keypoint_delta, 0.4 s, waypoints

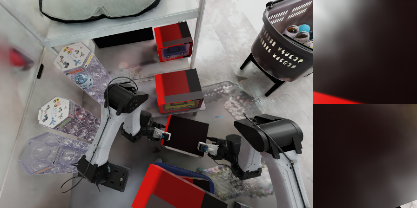R 164 808 125, -50 71 50, 28 -41 87, 50. L -64 814 194, 68 73 11, -27 39 -88, 50. Camera 916, -12 90 41, 99 13 0

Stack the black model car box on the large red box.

R534414487466481469450478482 L568405463535469511523462501
